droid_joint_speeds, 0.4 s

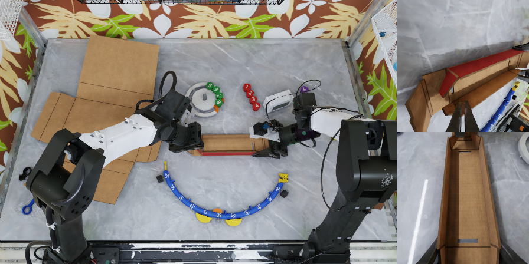R joints -1 115 63 -38 -48 -92, 330 -186 13, 0 74 -67, 100 0 0, 60. L joints -34 115 73 -24 28 -41, 321 -14 39, 3 -59 -80, 0 -81 59, 0. Camera -4 -2 854, 41 -1 -91, -1 -100 0

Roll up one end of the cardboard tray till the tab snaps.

[0.00, -0.01, -0.02, 0.02, 0.00, 0.02, 0.40, -0.02, -0.20, -0.31, 0.11, 0.01, -0.01, 1.00]
